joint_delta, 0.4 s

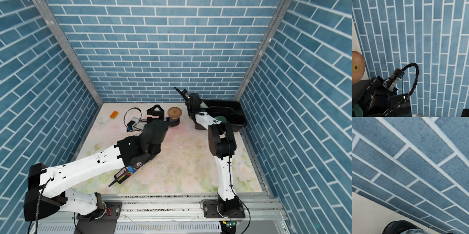R joints 15 132 102 13 21 -38, 654 -202 166, 95 -13 -29, 11 -73 68, 53. L joints -61 88 80 -12 -60 -105, 328 18 352, 98 0 -18, 18 -4 98, 92. Camera -55 -56 798, 64 -2 -77, -1 -100 1

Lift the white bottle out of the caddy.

R498500503496494502499 L500500500500500500501
